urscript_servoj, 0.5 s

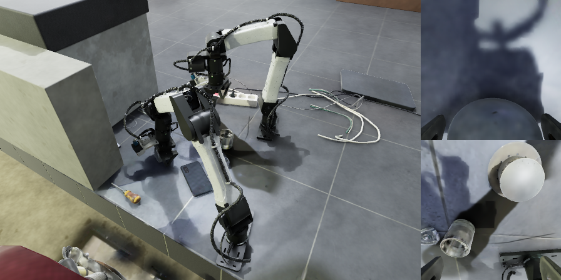R joints 22 84 72 -81 -3 30, 211 -185 148, -7 3 -100, -14 -99 -2, 94. L joints -36 127 97 -59 -8 -83, 358 51 16, 9 11 -99, 73 -68 -1, 93. Camera -60 690 773, 24 -70 -67, -95 -32 0
servoj([0.3865, 1.4627, 1.2614, -1.4218, -0.0515, 0.5284]) # right
rq_move(0) # right
servoj([-0.6302, 2.2246, 1.6982, -1.0344, -0.1437, -1.4489]) # left
rq_move(1) # left

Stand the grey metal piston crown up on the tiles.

servoj([0.5350, 1.6068, 1.2538, -1.4299, -0.2042, 0.7589]) # right
servoj([-0.5257, 2.2435, 1.7786, -1.1480, 0.1575, -1.3052]) # left
rq_move(0) # left
